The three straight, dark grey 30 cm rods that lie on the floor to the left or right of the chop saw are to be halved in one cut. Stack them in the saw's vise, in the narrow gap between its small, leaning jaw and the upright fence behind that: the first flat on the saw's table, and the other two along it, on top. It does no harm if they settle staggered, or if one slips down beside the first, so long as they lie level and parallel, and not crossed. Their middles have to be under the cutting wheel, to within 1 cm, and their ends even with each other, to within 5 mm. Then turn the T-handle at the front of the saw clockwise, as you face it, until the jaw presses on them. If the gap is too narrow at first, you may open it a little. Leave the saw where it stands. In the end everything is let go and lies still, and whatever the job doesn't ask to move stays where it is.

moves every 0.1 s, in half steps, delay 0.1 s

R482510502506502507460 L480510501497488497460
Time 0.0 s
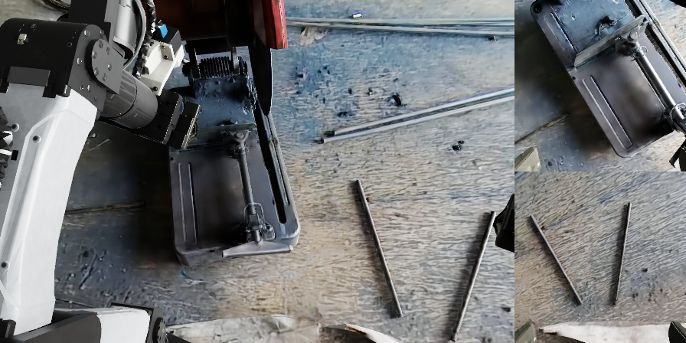C558 R588607293520587545592499461093 L466610339515589543593501464093

R462520505511506512460 L459522499494476493460
R438530506517510521460 L440532500494466491466
R421526513526512525460 L438530498495462487486
R435514513526512523460 L454518498499470488493
R436514517528514524475 L455514500499470486500
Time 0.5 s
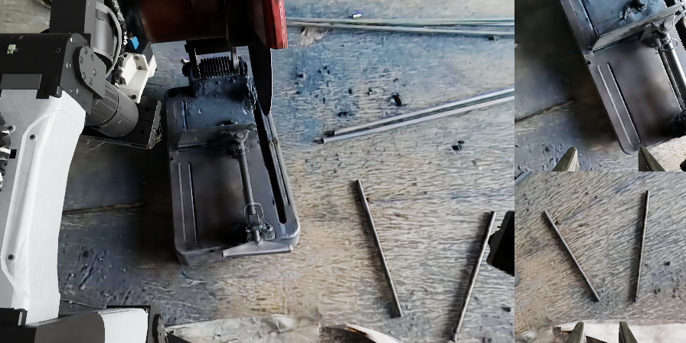C558 R578615292513586549590510458007 L455617339509591540599497484041

R433518522529516526492 L455518500499468486500
R433522522527514527500 L457518500499468486500
R431520522529516528500 L455522500497468486500
R432518524532518530500 L453520501499466486500
R436516523529518526500 L455520502499468488500
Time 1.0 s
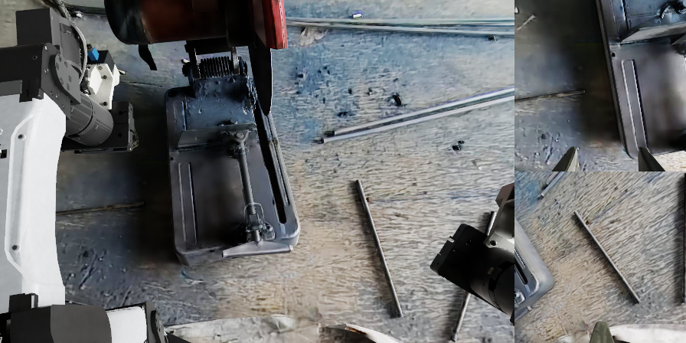C558 R564622294504580559585529455000 L444622339506592539599491506041

R436514523529520528500 L453526503497468486500
R436514525531522528500 L451528503495466487500
R446516523529522526500 L454528505495468487500
R446514523529524528500 L452530505495468487500
R447512527532526530500 L449532504494466485500
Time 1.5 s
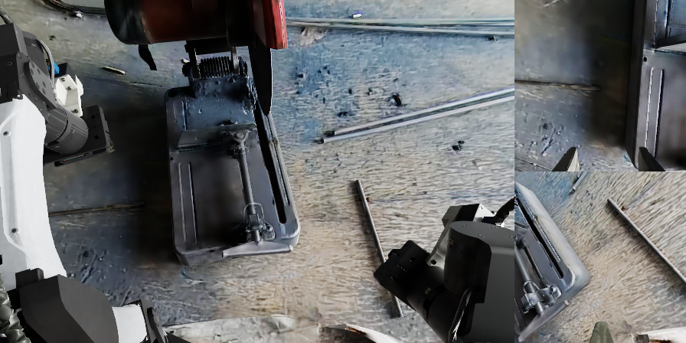C558 R548630295494572569576548456000 L433627338503593536595486528041

R449510526529524526500 L451528503495468487500
R447510527529526528500 L451532503495466487500
R448506531534530529500 L449532504495464487500
R453506528531528528500 L453530503495466487500
R453506528532530530500 L451532503495466487500
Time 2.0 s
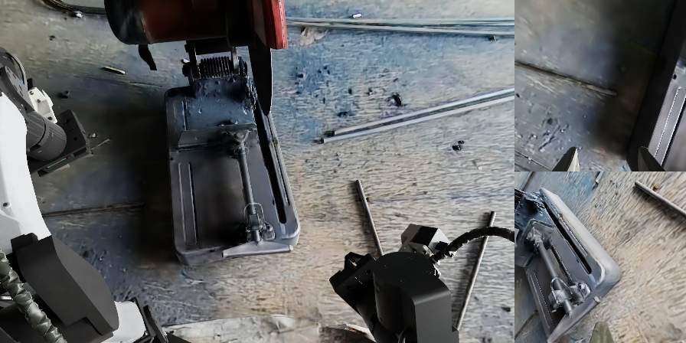C558 R535637296488563577566563459000 L423633338501594533586483547041

R450502530534532533500 L451534501494464485500
R453500528534530531500 L455532500495466487500
R449504528532530531500 L453534501495466487500
R448502531535530535500 L453536503493464487500
R453500528533528533500 L457534500495466487500
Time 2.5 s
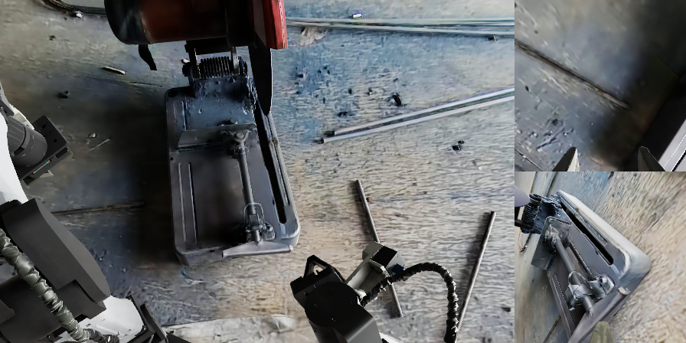C558 R520645298487550586551577463000 L412640338500596529571480567041

R449500526535528535500 L455534500493464487500
R445494527538528538500 L451534499493462487500
R446492525535526537500 L455530500495464489500
R452488524533526537500 L447532502493460489500
R456480523534524539500 L439534504494454491500
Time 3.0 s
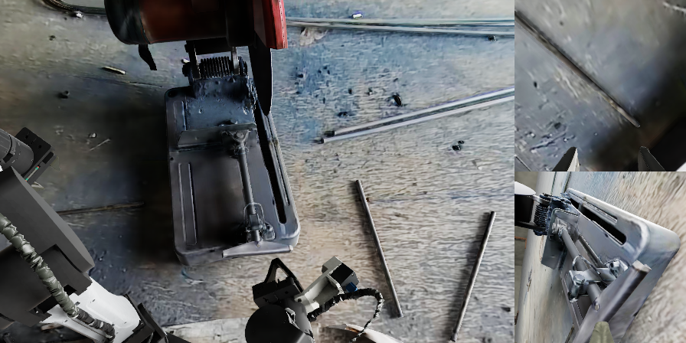C558 R508653301489540591540586468000 L404648337502597523555479581041

R463482517531522534500 L433542502493448489500
R472484513526518531500 L432548500491446488500
R484478510522516526500 L434548497491446488500
R492480508517514521500 L434548499489444488500
R499484506511510514500 L452530499492460494500
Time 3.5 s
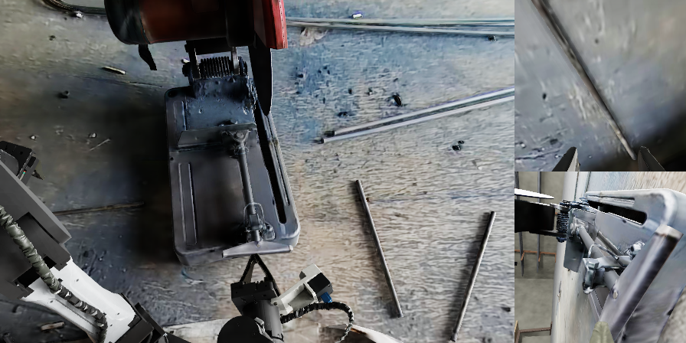C558 R500654303491526596525594477000 L392658338504598519526481595041

R505486503508508508500 L458528497492462494500
R507490503505506505500 L462524497492464494500
R506494501504506501500 L458528496492464494500
R506498501502506500500 L470522493492474494500
R506500501 L475520491492476494500
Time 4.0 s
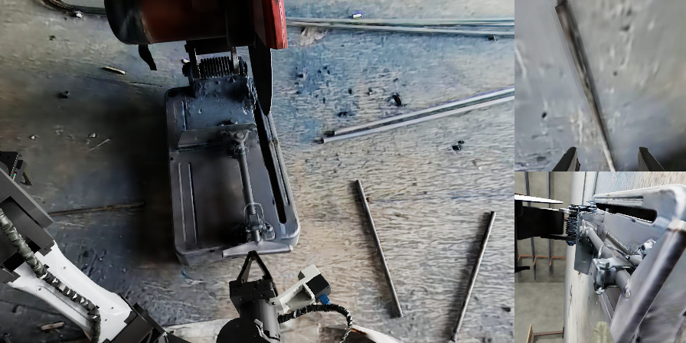C558 R499652304492522597519596480000 L384665338504599516504483599041

R504500499 L478514493493480496500
L478514493493480496500
L482516492493482496500
L482514492493482496500
L482514492493484496500
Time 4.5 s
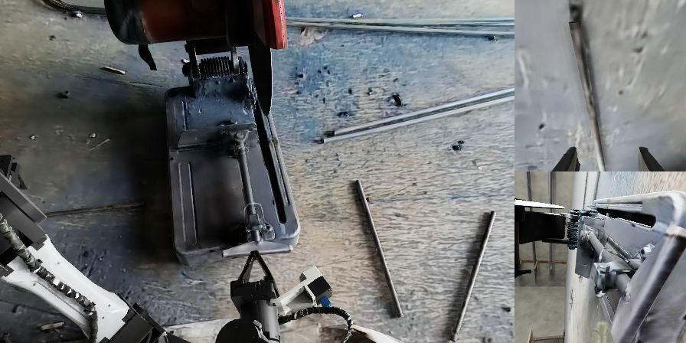C558 R500652303494522597519596480000 L381668338505599515493485599041

L482512492493484496500
L484512492493486496500
L490508492493488496500
L494504491495492497500
L498502490495494497500
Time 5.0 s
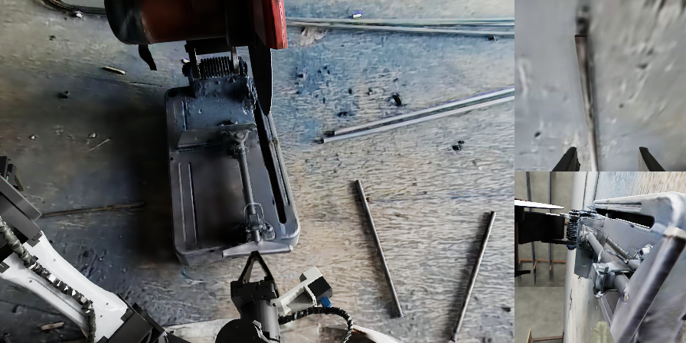C558 R500652303495522597520596480000 L378670338505599514487486598041

L498502490495496497500
L498502490495496497500
L498502490495496497500
L500502492495496497500
L503502493495498497500
